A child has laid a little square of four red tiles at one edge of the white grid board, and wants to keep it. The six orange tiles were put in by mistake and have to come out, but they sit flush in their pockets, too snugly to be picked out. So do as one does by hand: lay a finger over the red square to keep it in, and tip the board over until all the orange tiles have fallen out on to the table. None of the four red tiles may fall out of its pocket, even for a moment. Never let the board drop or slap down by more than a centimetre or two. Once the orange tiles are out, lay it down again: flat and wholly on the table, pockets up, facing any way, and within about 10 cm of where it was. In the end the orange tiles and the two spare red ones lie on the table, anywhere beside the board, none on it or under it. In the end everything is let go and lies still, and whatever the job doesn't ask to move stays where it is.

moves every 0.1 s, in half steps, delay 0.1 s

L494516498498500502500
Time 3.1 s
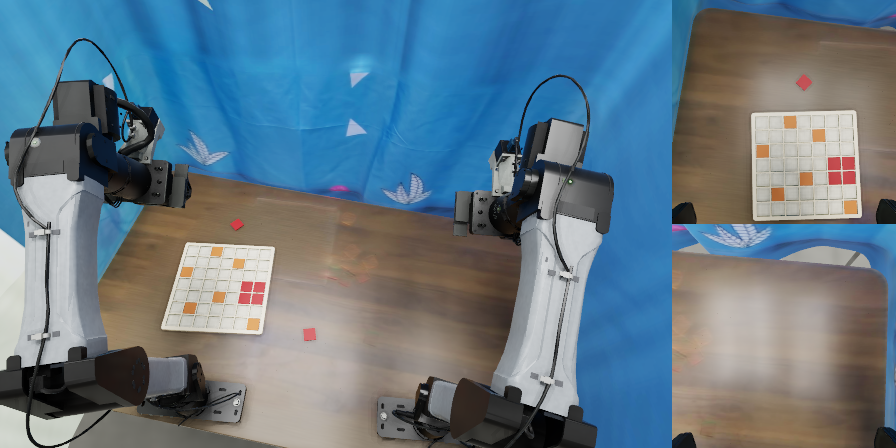C558 R566639336504589544600500491092 L428636351503588548600499494092

L488530495494500502500
L475572490488498503486
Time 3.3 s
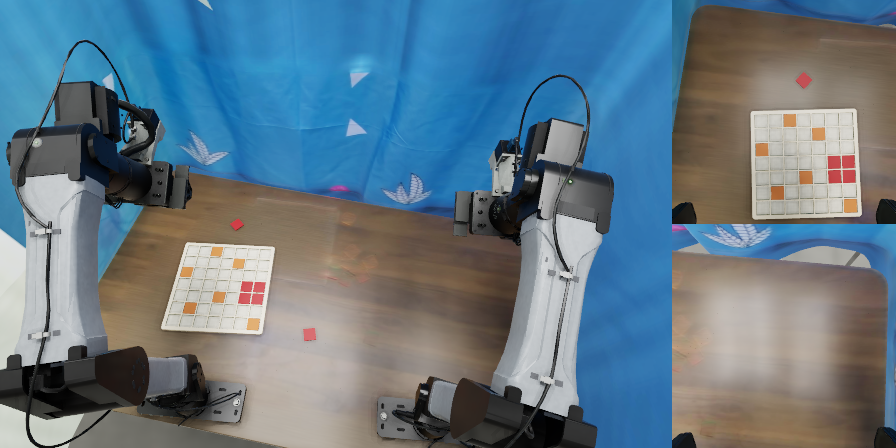C558 R566639336504589544600500491092 L428638350504589546600499494092

L461600489485498507486
L451632480477498508480
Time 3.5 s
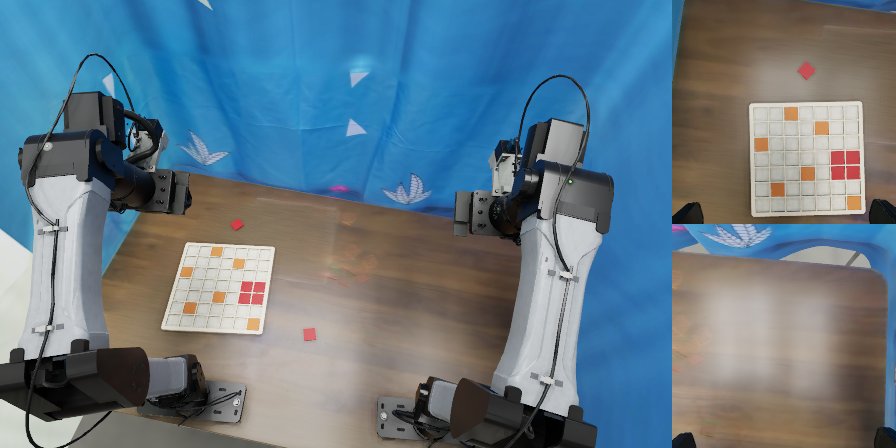C558 R566639336504589544600500491092 L426646350503591541600498495082

L450644476475500510486
L450650476475502510480
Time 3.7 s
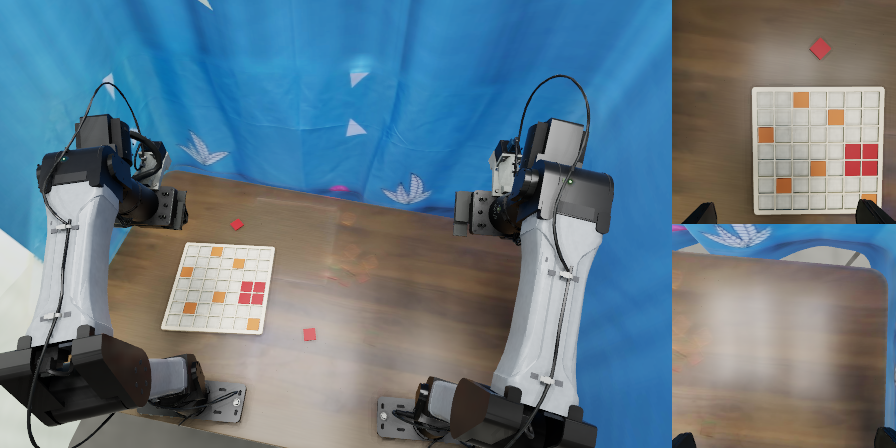C558 R566639336504589544600500491092 L423658348502594534600499497069

L452652478473504510486
L455652480471504508482
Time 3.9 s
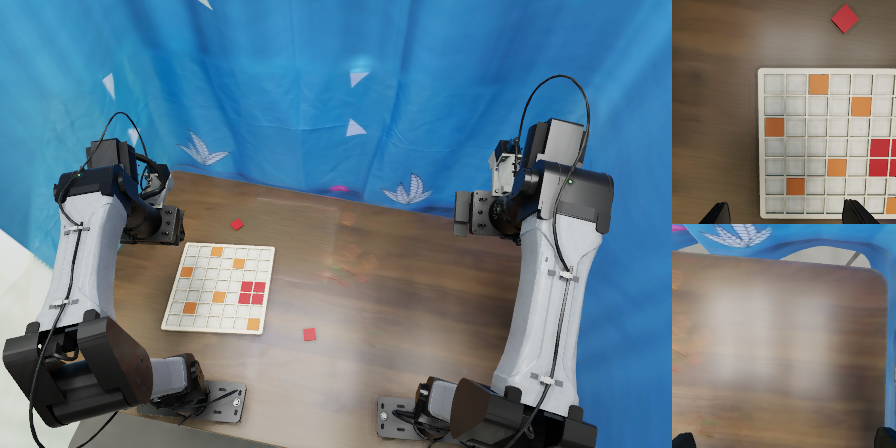C558 R566639336504589544600500491092 L419672347500596527600500497055

L459654481469504506488
L467630481474504504487
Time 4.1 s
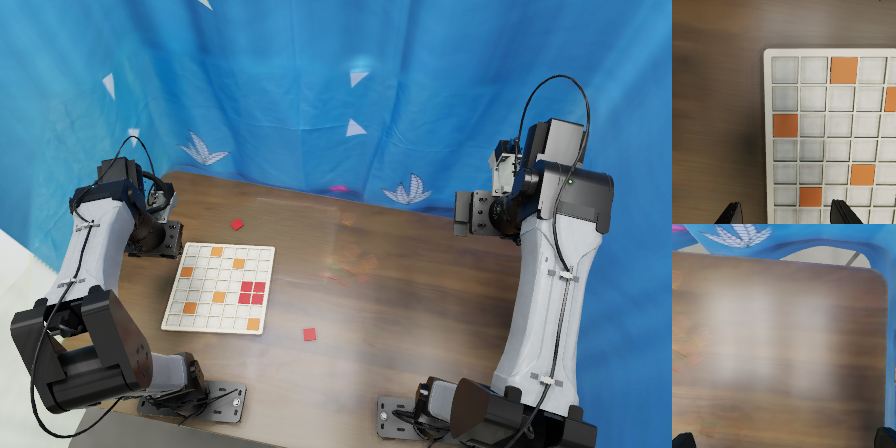C558 R566639336504589544600500491092 L416685345499598519600501497043

L473606484478504504492
L481570490486504503494
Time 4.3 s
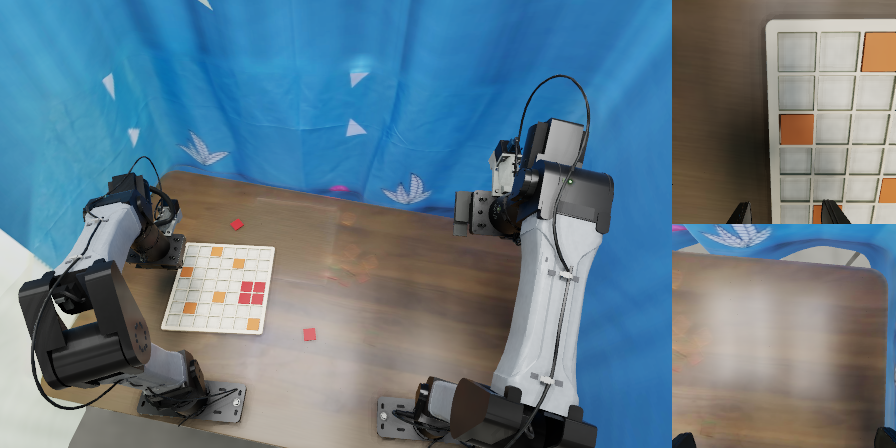C558 R566639336504589544600500491092 L414696344499599511600501496035

L484548495490502503500
L488524497
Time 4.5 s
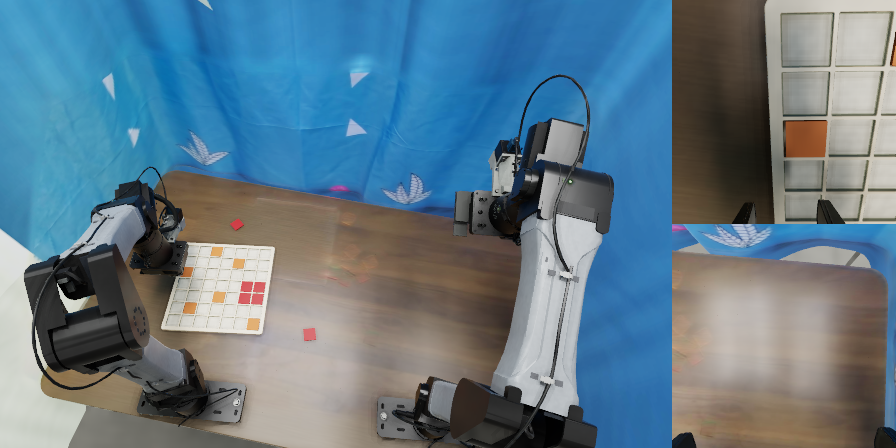C558 R566639336504589544600500491092 L413702343499600506600501495032

L490512499
L490504499
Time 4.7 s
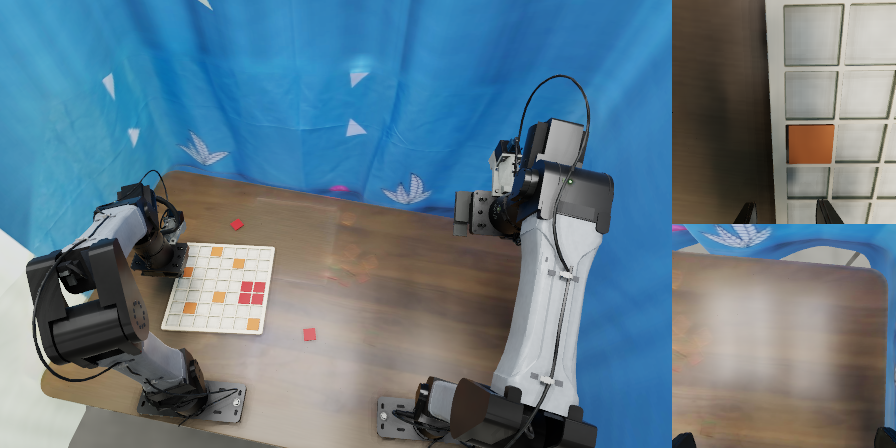C558 R566639336504589544600500491092 L413704343499600505600502495031

L492504501
L492504501
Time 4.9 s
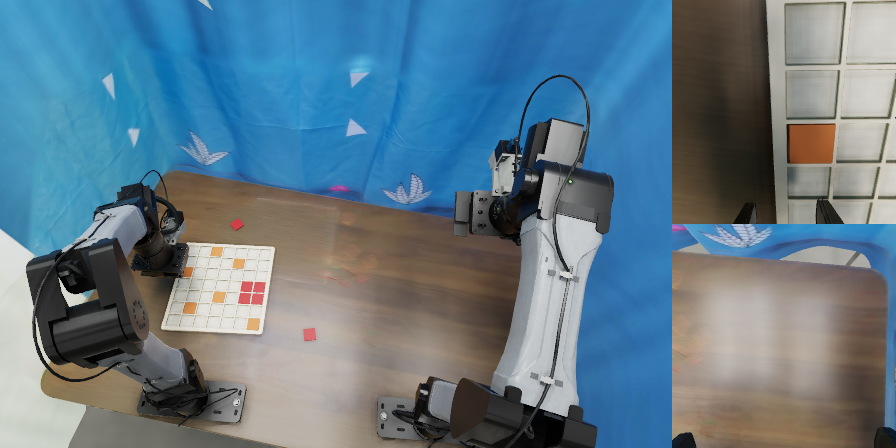C558 R566639336504589544600500491092 L413704343498600505600502495031

L494504500
L496502498
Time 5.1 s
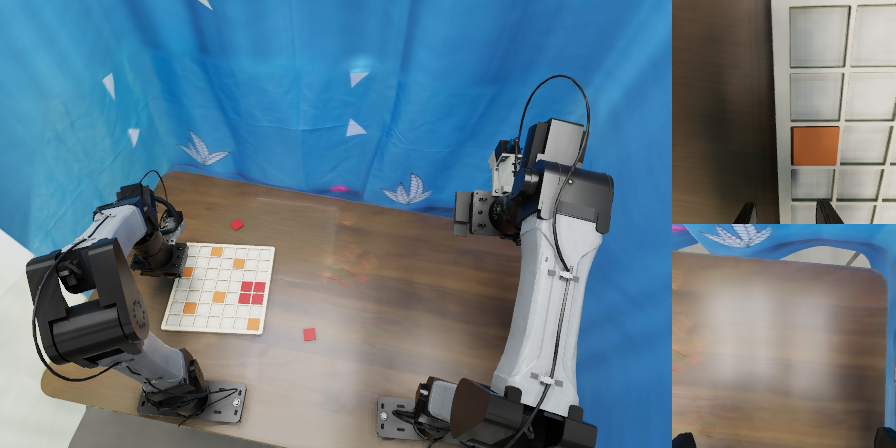C558 R566639336504589544600500491092 L412704343498600505600502495031

hold
hold
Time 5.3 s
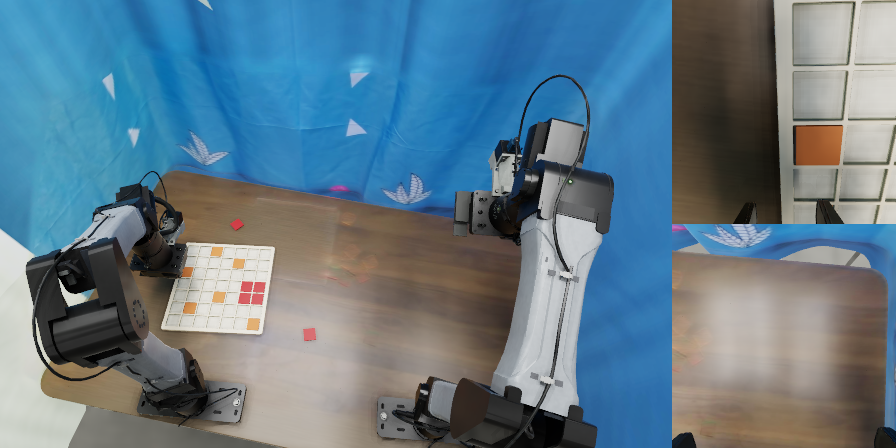C558 R566639336504589544600500491092 L412704343498600505600502495031

hold
hold
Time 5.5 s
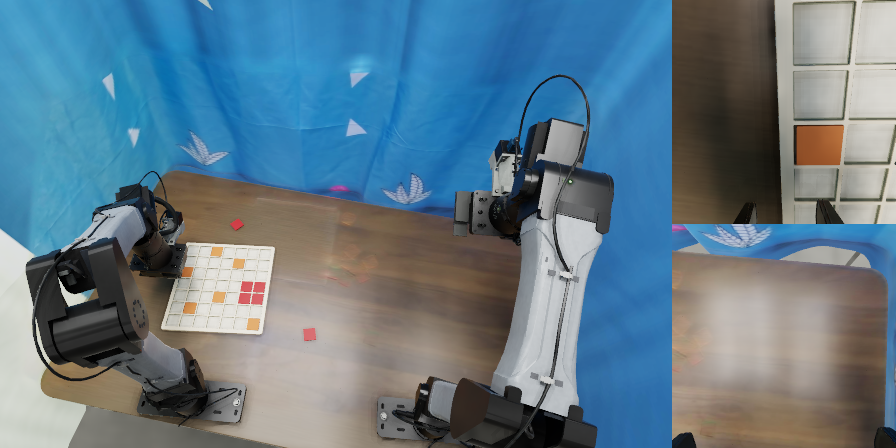C558 R566639336504589544600500491092 L412704343498600505600502495031

L496504502
L494506502500498498500
L496510500496498498500
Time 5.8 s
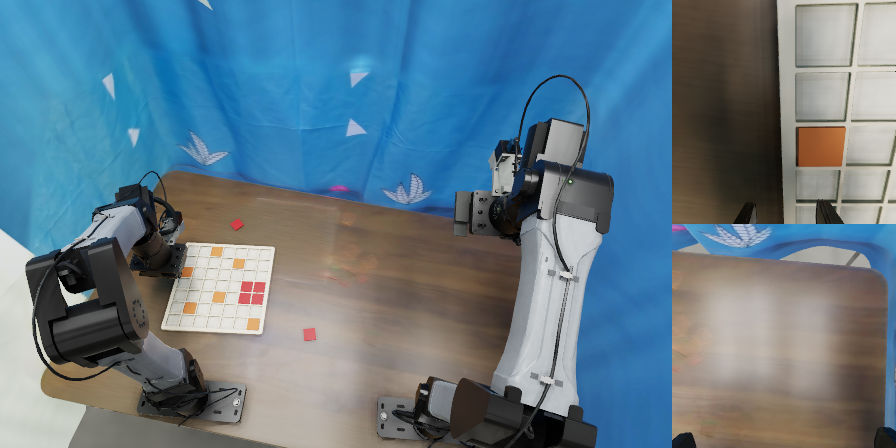C558 R566639336504589544600500491092 L411705343498600505600503495031

L500512498
L502514498494500498500
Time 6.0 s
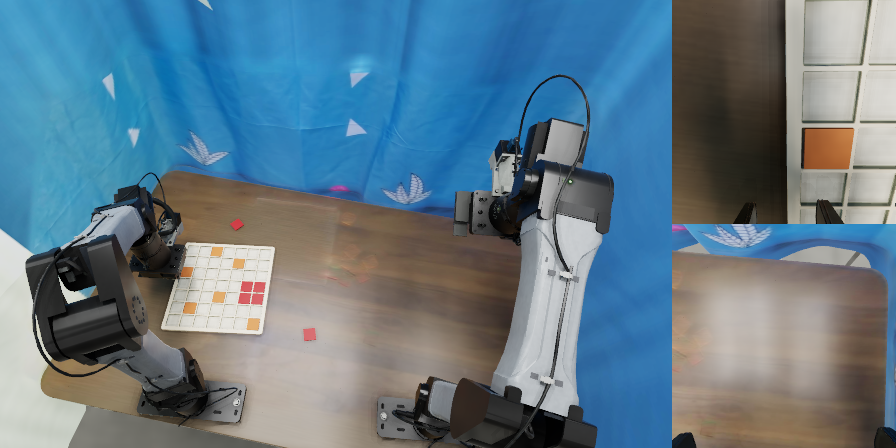C558 R566639336504589544600500491092 L411706343498600504600502496031

L504512498
L504514496494500498500
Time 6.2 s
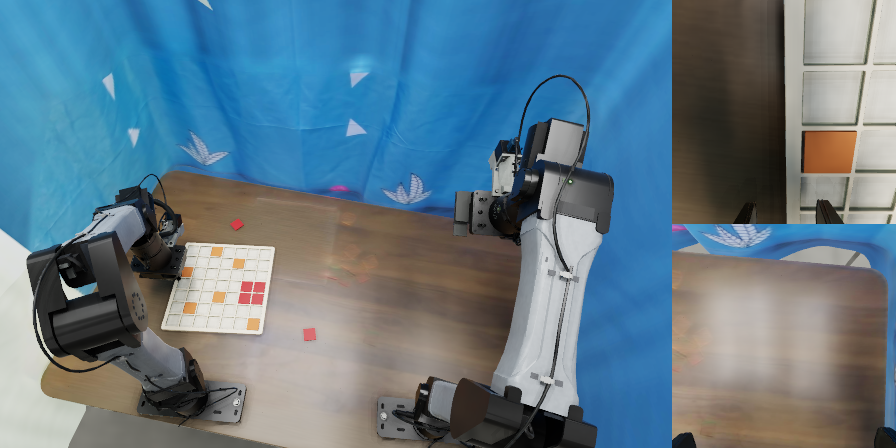C558 R566639336504589544600500491092 L411707342499600502600501496031

L504512496494500498500
L504514494492500497500
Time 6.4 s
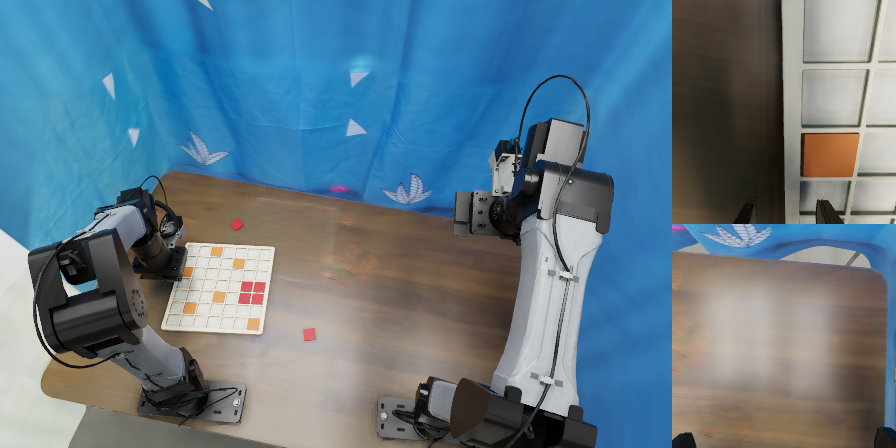C558 R566639336504589544600500491092 L411708342499600501600501496031

L504512496494500498500
L504512496494500498500
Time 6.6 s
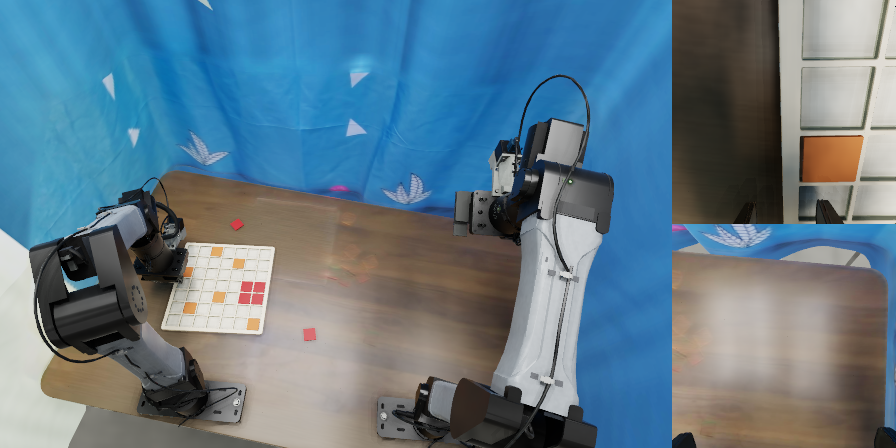C558 R566639336504589544600500491092 L411710341500600499600500496031

L504512496494500498500
L504510496494500498500
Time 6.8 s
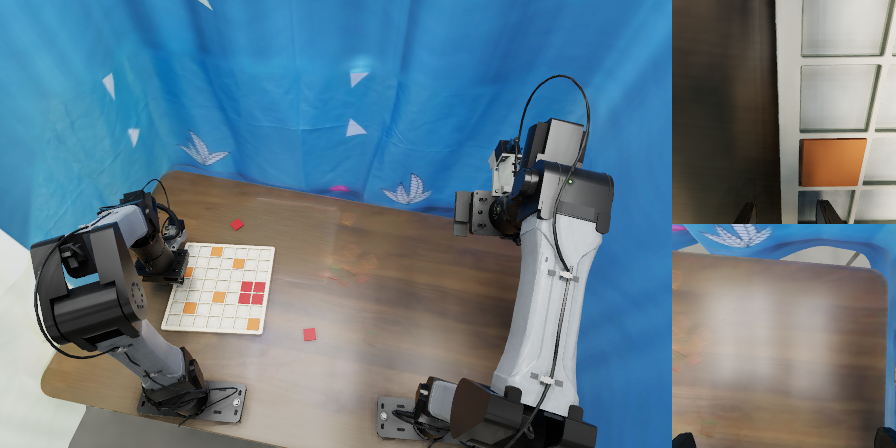C558 R566639336504589544600500491092 L411711341501600497600499496031

L504510496494500498500
L500500500500500500500
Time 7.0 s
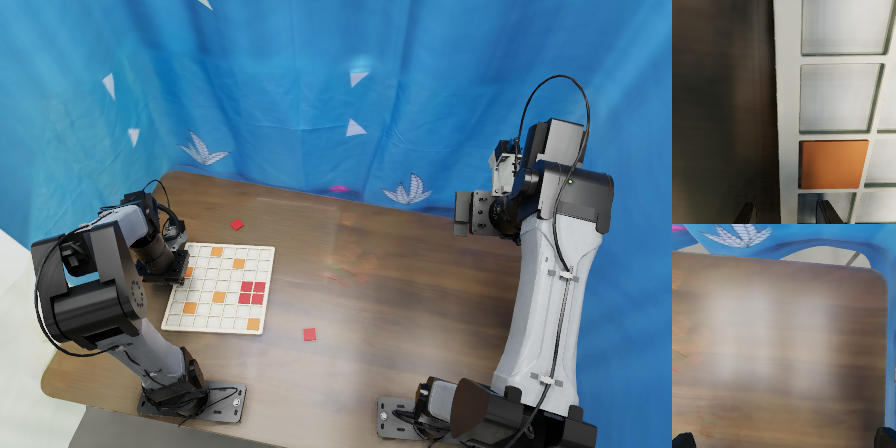C558 R566639336504589544600500491092 L412711341501600497600499496031

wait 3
L500502498500500500469
L500502498498500500469
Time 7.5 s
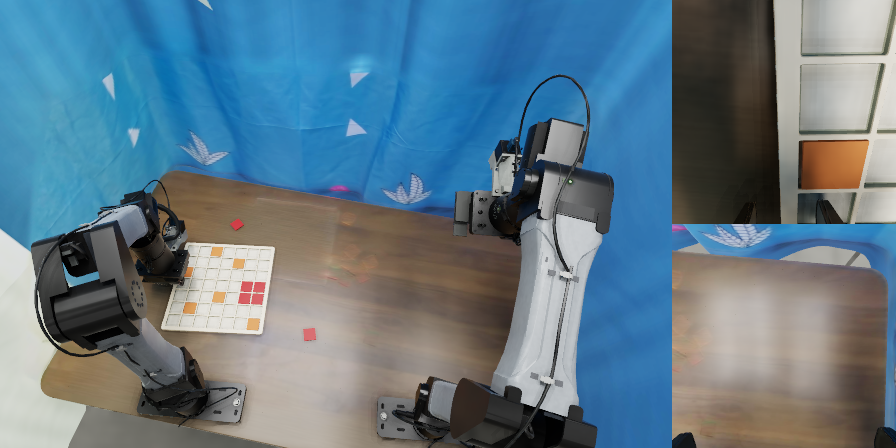C558 R566639336504589544600500491092 L412711341501600497600499495020

L498502498498500500492
L498502498498500502494
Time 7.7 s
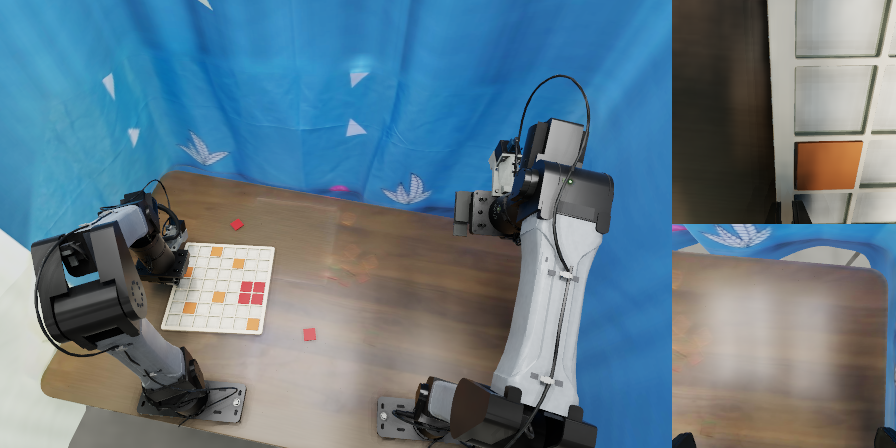C558 R566639336504589544600500491092 L412711341502600497600498495007

L498502498498500502494
L498502498498500502494
L498502498
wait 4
R482498499502500504500 L498488498
R466494499503498510500 L498474498
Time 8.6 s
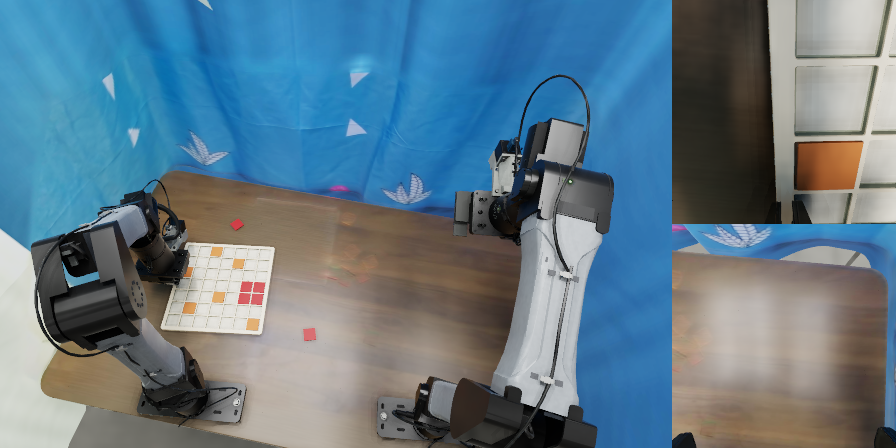C558 R566639336504589544600500491092 L412711341501600497600498495007

R420486498506498523493 L516452505500500494494
R380480495507498537493 L533432515503502484494
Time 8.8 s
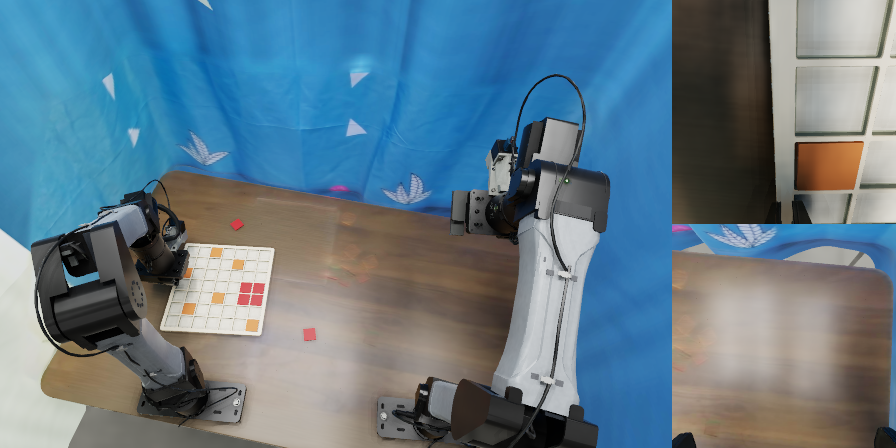C558 R563639337502589545600501492091 L412710339501600494600499495007

R344470490506498549491 L575430536513504465494
R331466485502500556494 L612434557522502448494
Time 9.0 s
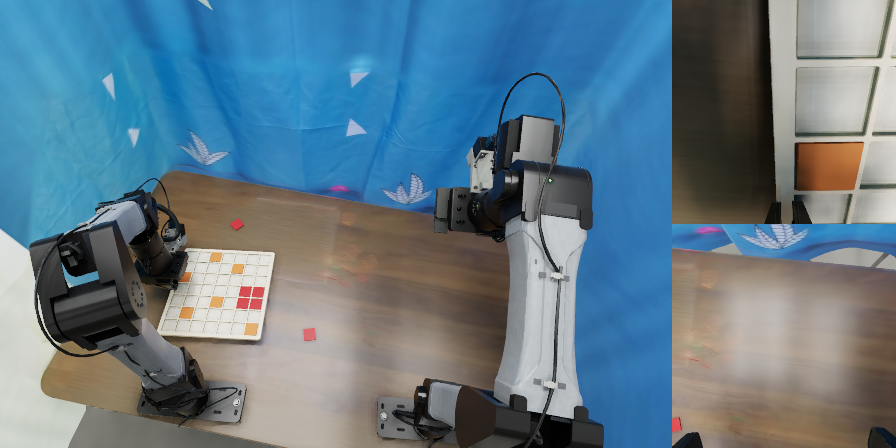C558 R553639337494589546599509496084 L413708337504599488600496495007

R323464484495502562491 L652432560522502429494
R323458486489502563493 L672428554518500417494
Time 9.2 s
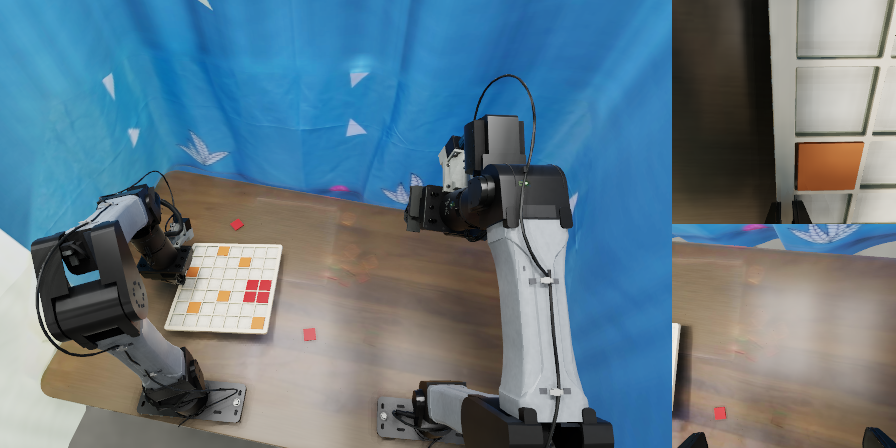C558 R538638336481588544598522499079 L420705339514599490599486494007

R324450492483504563491 L681416548513498411494
R326452494475502560494 L685408541507496406494
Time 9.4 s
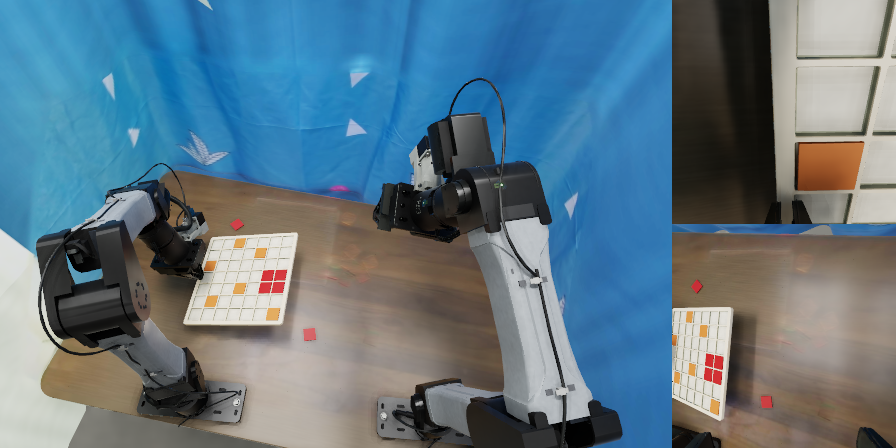C558 R524635335467585541594535501072 L431702341530595490595469493007

R344460496472502554493 L668402535503494410494
R362464493470500546495 L650400532503492416494
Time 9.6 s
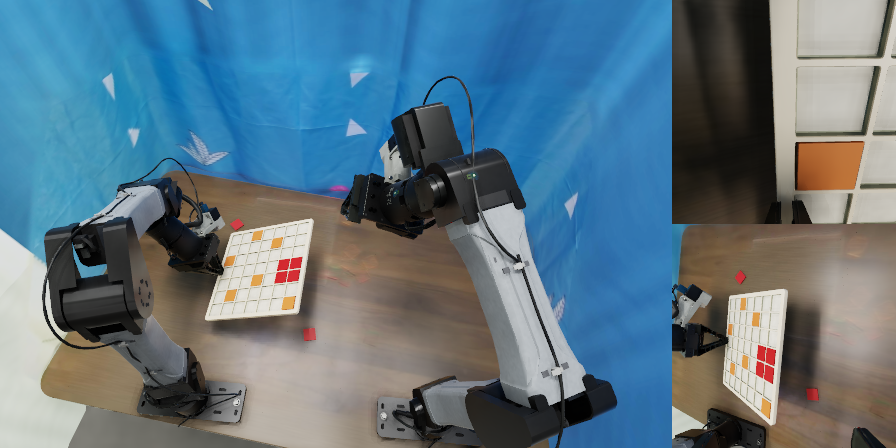C558 R510633335455582535588548500067 L443698342547587489588452493007

R402466492477502534500 L614410529503490432494
R430468493484500527500 L588418525504492446494
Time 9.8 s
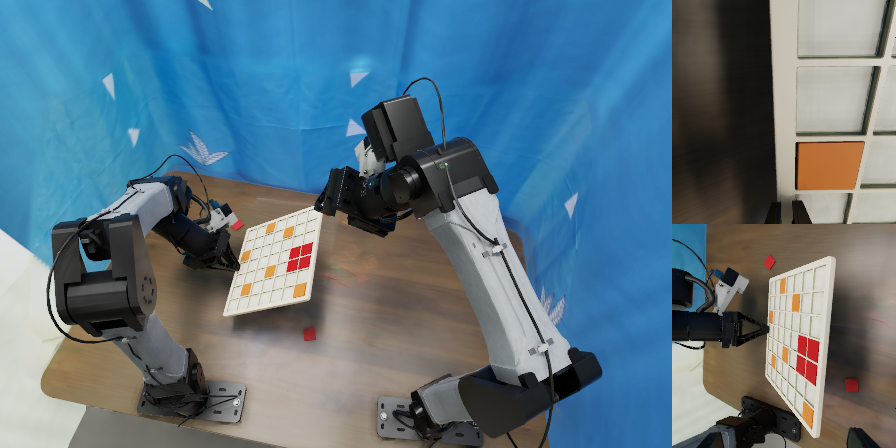C558 R499632335448580528583556496064 L452694342560579487579439495007

R460472495492502519500 L560432523505494460494
R476474498499500514500 L544444522506494470494
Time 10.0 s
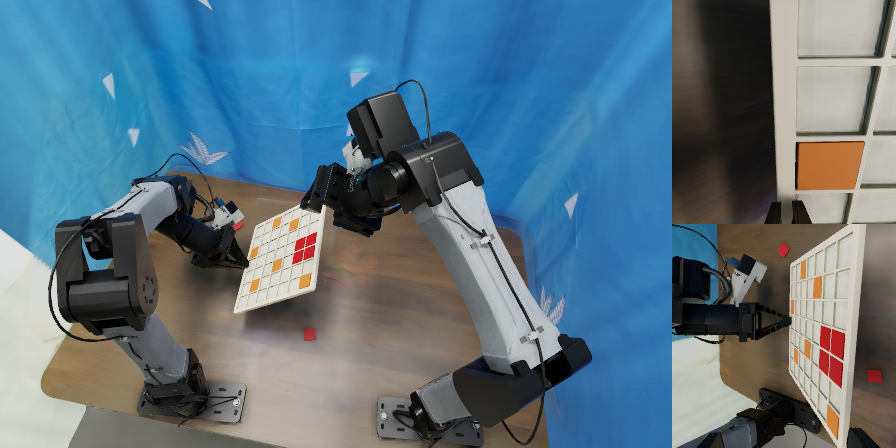C558 R495631334444579525580559492064 L456691343567573488573432497007

R486478499501500508500 L534452521508496477494
R488480499502498506500 L531456518508496479494
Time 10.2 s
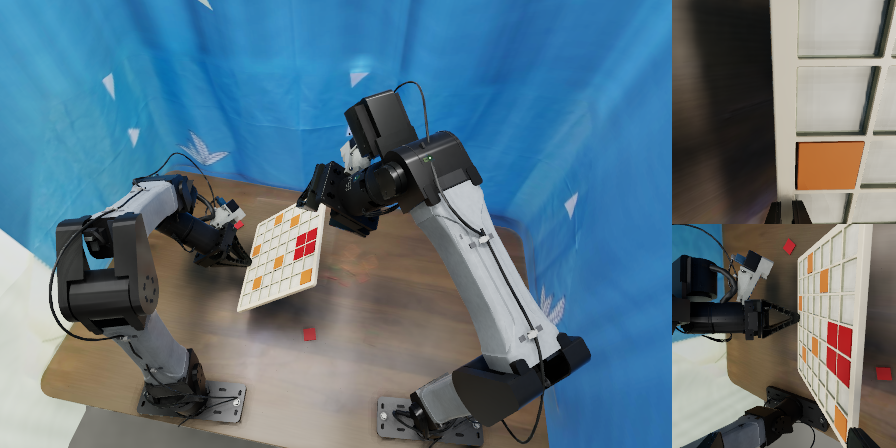C558 R494631334442578524579561491064 L457690343569571488571430498007

R490482499504498506500 L531456518508498481494
R490484499502498506500 L529458518508498481494
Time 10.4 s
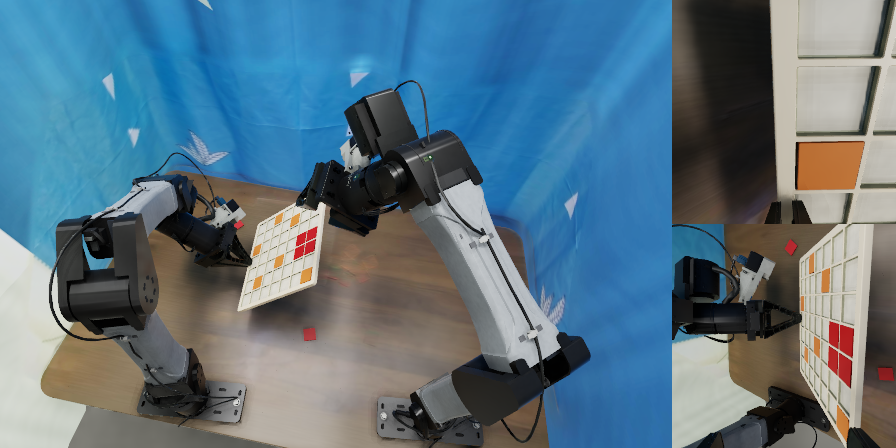C558 R494630334442578525578561491064 L458690343570570488571429498007

R492486497 L525462516507498483494
R494488500 L519472512505496486494
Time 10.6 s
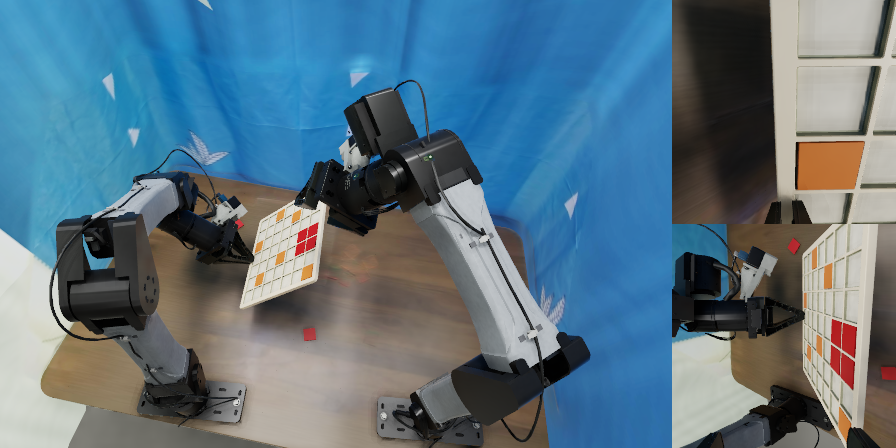C558 R493629334441577524578562491064 L459688344572569489569427497007

R496496500 L513480507503498490494
L508486505502498494494
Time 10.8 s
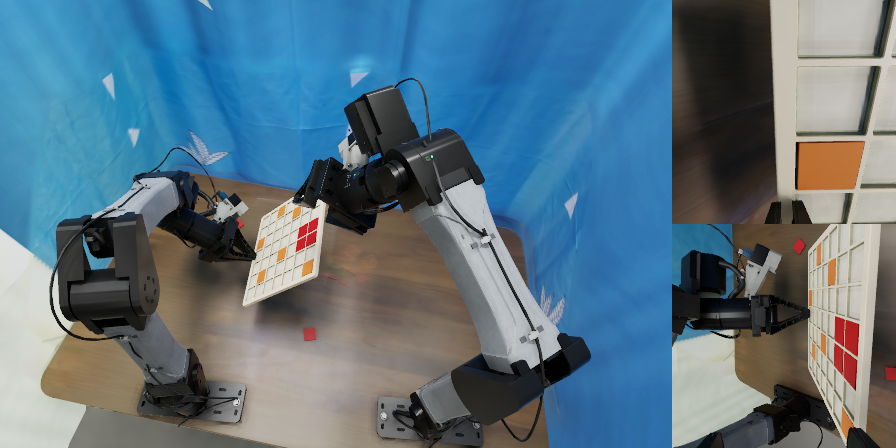C558 R493628334440576525577563492064 L460687345574566490566425497007

L504490502
L500494500
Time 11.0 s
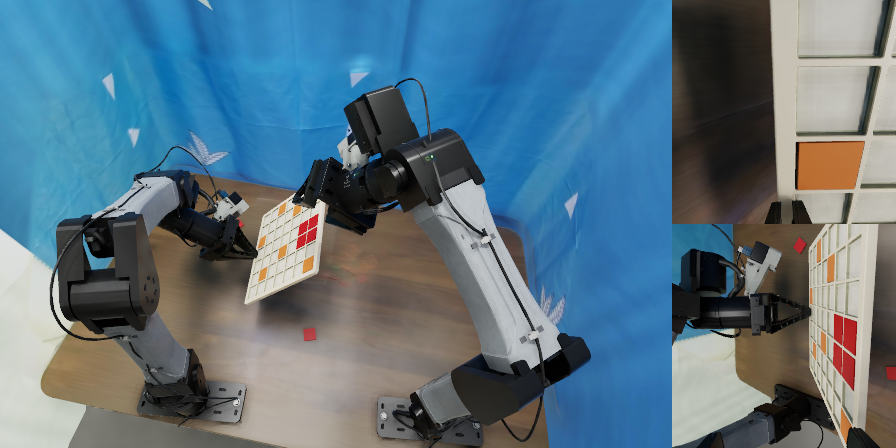C558 R493628334440576524577563492064 L461686346576565490565424498007

hold
hold
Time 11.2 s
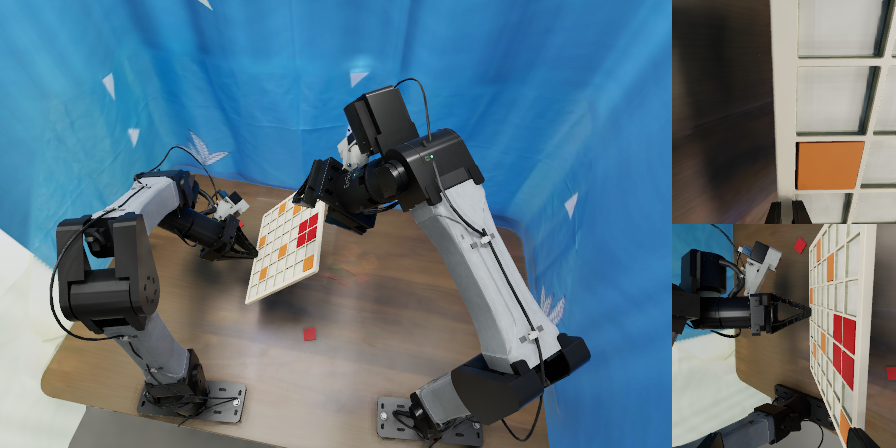C558 R492628334440576524577563492064 L461685346576564491565424498007

hold
R506508500
R512516501
R526542502
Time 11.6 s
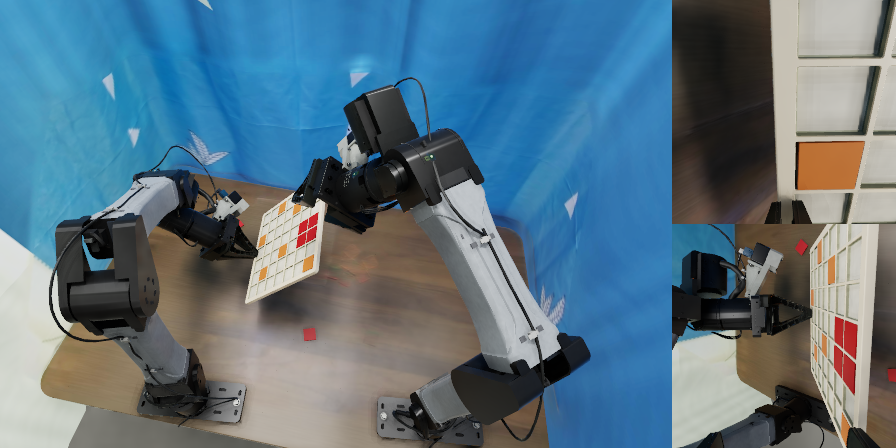C558 R492628334439576525577564492064 L461685346576565491565424497007

R538562499
R538574501500498502500
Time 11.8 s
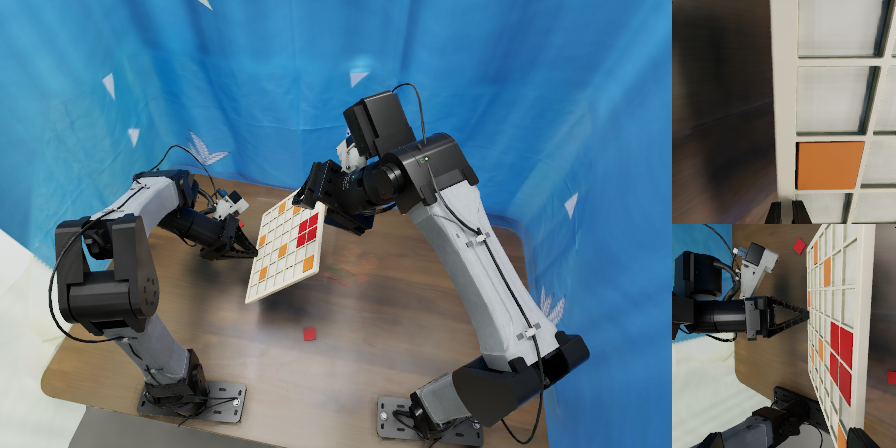C558 R493632335440576524577564491064 L461685346576565491565424497007

R528578500502494504500
R502578500500494504495
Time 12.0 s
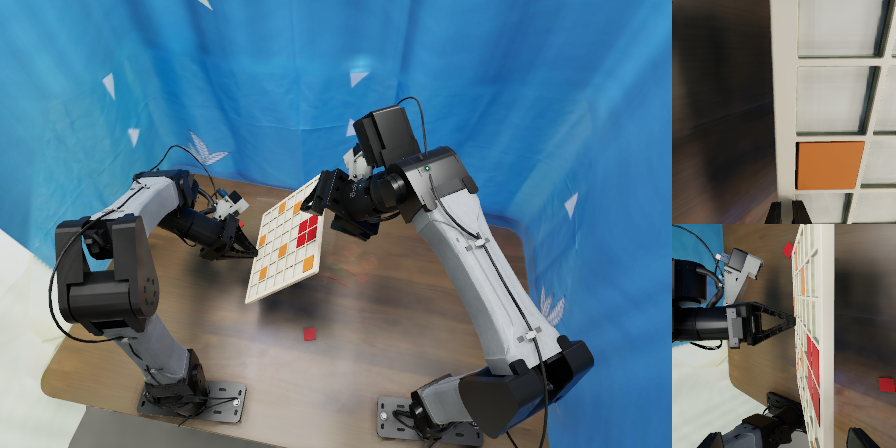C558 R495640337439575525576565492064 L461685346576565491565424497007

R480574502500494502495
R472560502500496500482
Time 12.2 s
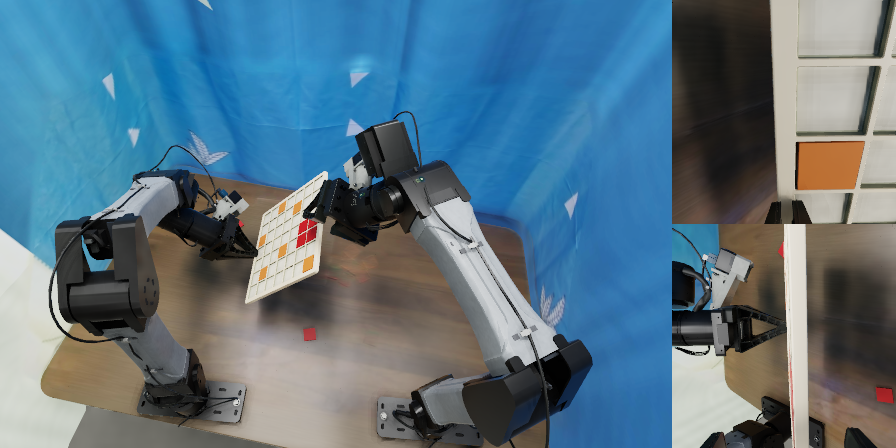C558 R495645339438574525575566493061 L461685346576565491565424497007

R472552496496498498484
R478548498494502498483
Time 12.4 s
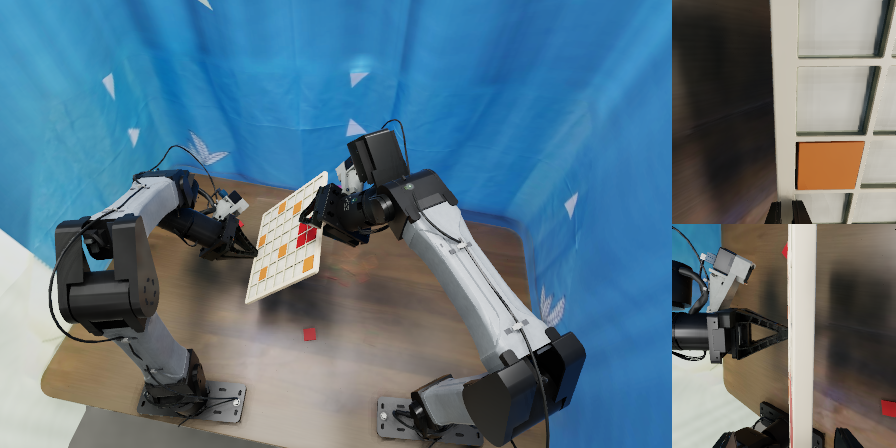C558 R491649339436573524574567496048 L461685346576565491565424497007

R484552503494504496490
R492550503492506493492
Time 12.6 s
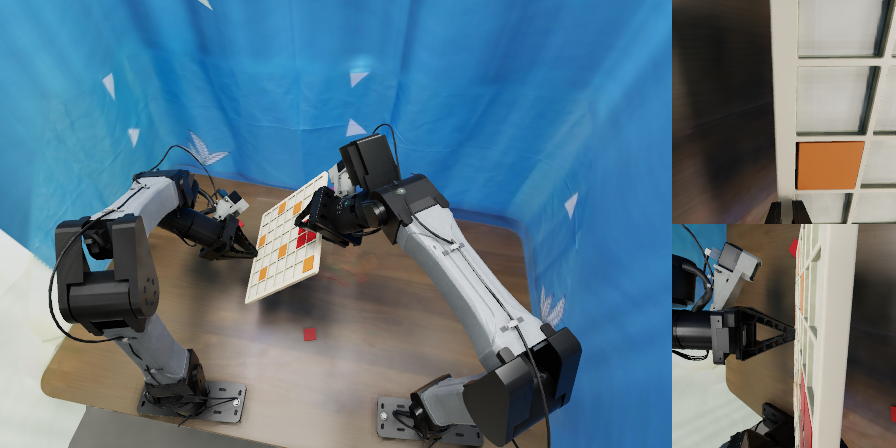C558 R488650340434571524573568497037 L461685346576565491565424497007

R498544502493506491500
R506534500495506492490
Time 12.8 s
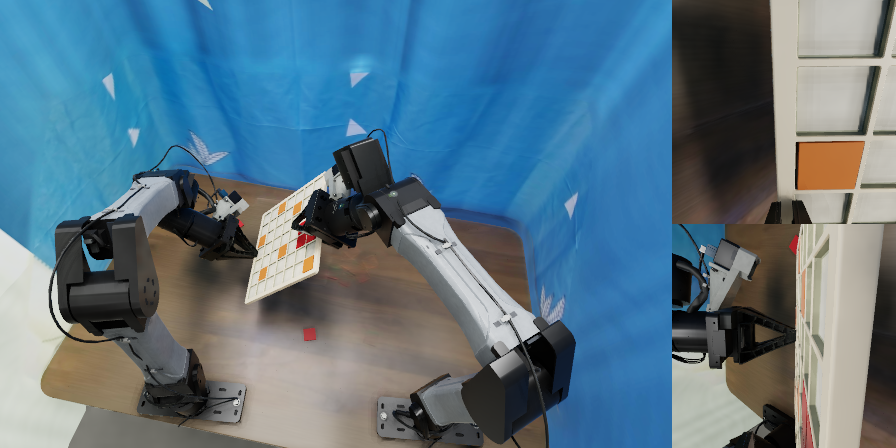C558 R486653340434572523573568496032 L461685346575565491565424497007

R510528501495504492491
R510524499496504494495
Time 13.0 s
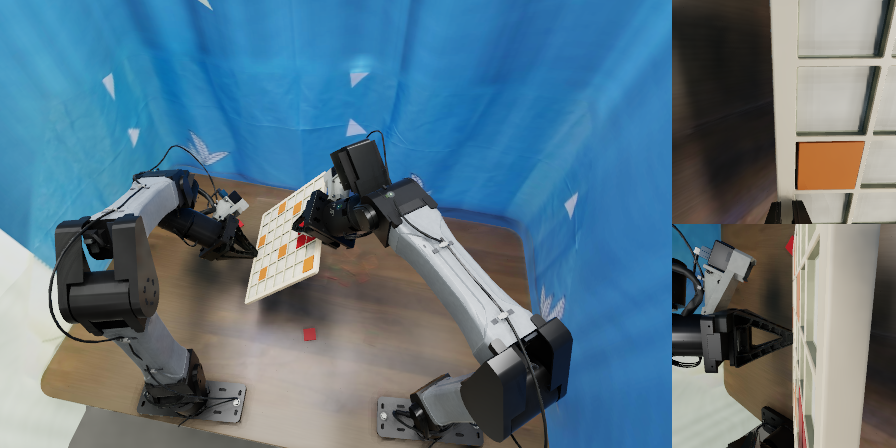C558 R486654340435573524574567495025 L461685346575565491565424497007

R508520499496502496500
R508520499496502496500
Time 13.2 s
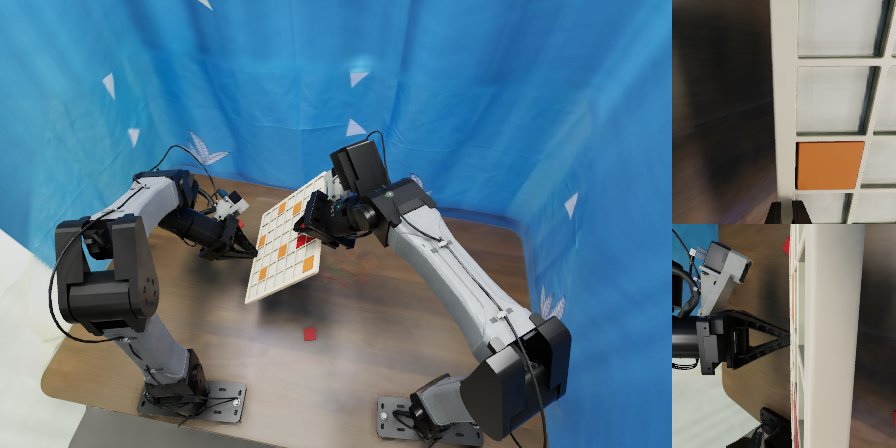C558 R487654340436573524574567495022 L461685346575565491565424497007

R508520497496502496500
R508516499498502496478
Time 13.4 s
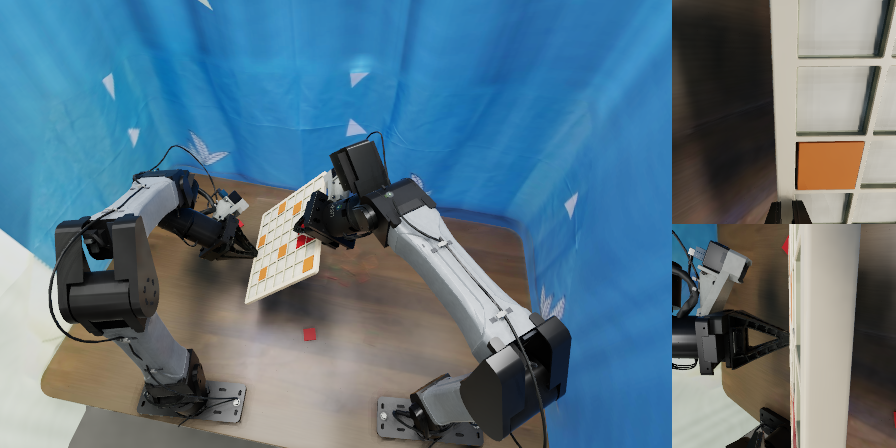C558 R487655340436573523574567494022 L461685346575565491565424497007

R506512500498502496478
R504504500500502498495
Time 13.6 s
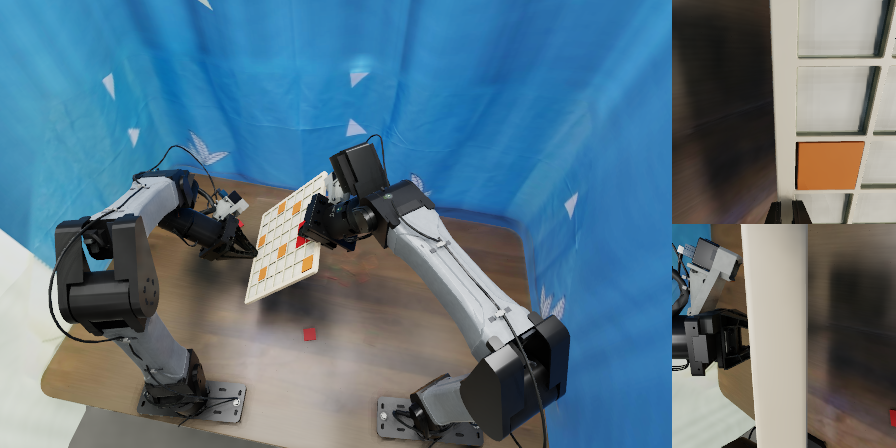C558 R487656340437574523575566493007 L461685346575565491565424497007

R504502502500502498494
R502500500500502500494
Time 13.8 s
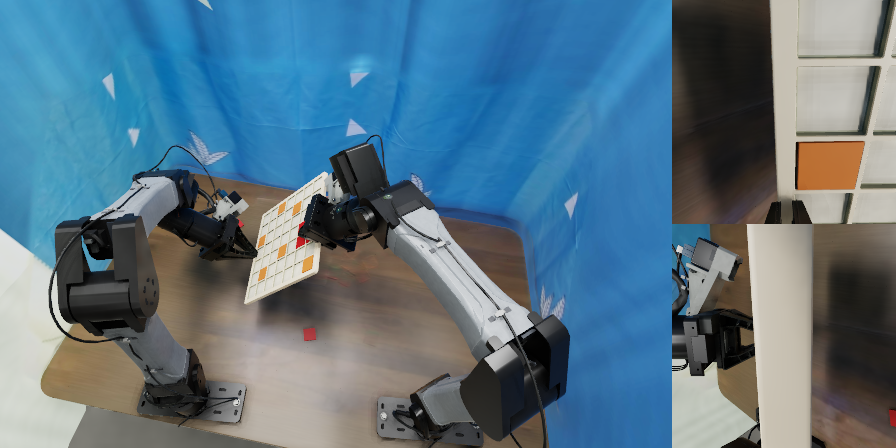C558 R487656340437574523575566493007 L461685346575565491565424497007

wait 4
L502500500500500498518
L502500500500500498518
L502500500500500498513
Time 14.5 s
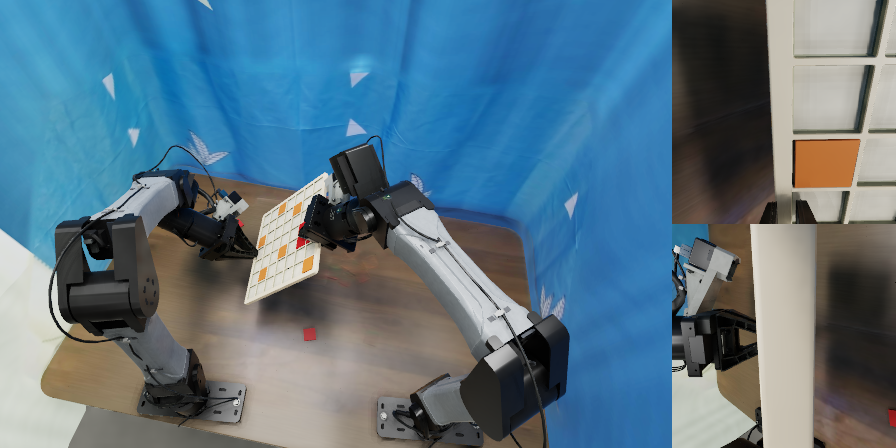C558 R488657340438575523576565492007 L461685346576565491565424497017

R498490500 L498506500
R496488500 L496508498
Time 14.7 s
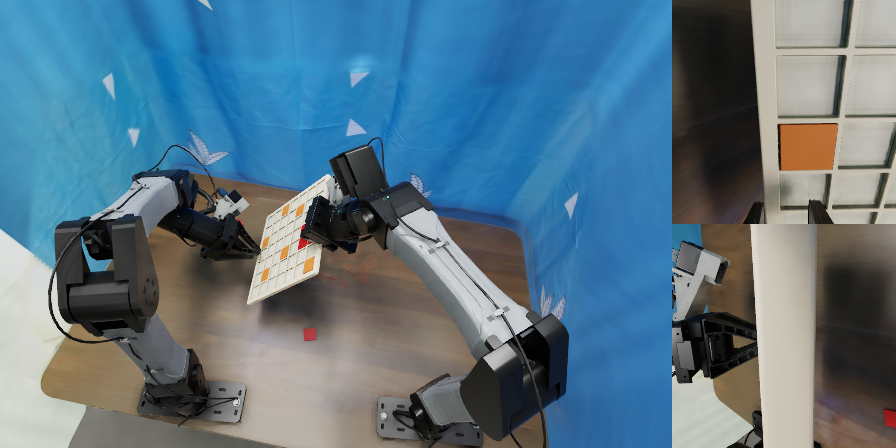C558 R488658340439576523576564491007 L462684346577564492564423497024

R496488500 L496508498
R496488500 L488498499
R496488500 L478490500
